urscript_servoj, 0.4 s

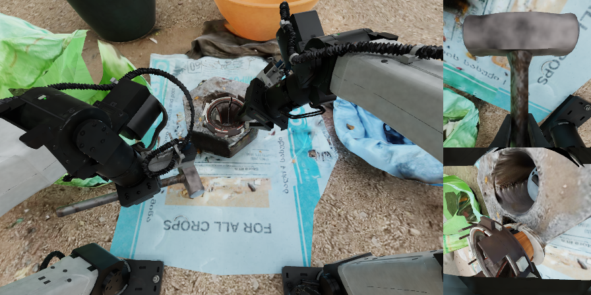R joints 17 92 73 -50 -33 33, 319 -39 172, 14 61 -78, -13 -77 -63, 20. L joints -25 68 56 -74 0 37, 172 149 139, 6 -3 -100, -89 -46 -3, 17. Camera 36 -17 556, 48 5 -88, 4 -100 -3
servoj([0.2896, 1.6067, 1.2810, -0.8687, -0.5750, 0.5810]) # right
rq_move(201) # right
servoj([-0.4373, 1.1881, 0.9701, -1.2858, 0.0070, 0.6534]) # left
rq_move(209) # left

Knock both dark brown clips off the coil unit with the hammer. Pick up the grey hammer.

servoj([0.2887, 1.5998, 1.2930, -0.8447, -0.5847, 0.5846]) # right
rq_move(255) # right
servoj([-0.4373, 1.1880, 0.9701, -1.2857, 0.0087, 0.6538]) # left
rq_move(255) # left
